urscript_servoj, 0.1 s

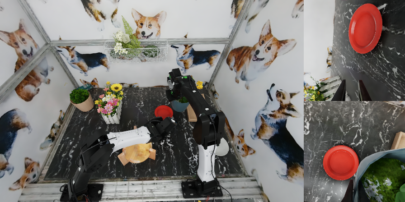R joints 12 120 119 -66 1 -1, 483 -195 170, 38 7 -92, 26 -97 3, 8. L joints -60 125 93 -22 -46 34, 362 -92 101, 83 -1 -56, -55 -21 -81, 20. Camera -60 -50 794, 64 -1 -77, -2 -100 0
servoj([0.2050, 2.0864, 2.0711, -1.1448, 0.0133, -0.0258]) # right
rq_move(233) # right
servoj([-1.0518, 2.1739, 1.6246, -0.3772, -0.7945, 0.6005]) # left
rq_move(201) # left

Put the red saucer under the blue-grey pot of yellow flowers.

servoj([0.2529, 2.0739, 2.0890, -1.1368, 0.0093, -0.0187]) # right
rq_move(255) # right
servoj([-1.0078, 2.0262, 1.5701, -0.4925, -0.7143, 0.5156]) # left
rq_move(199) # left
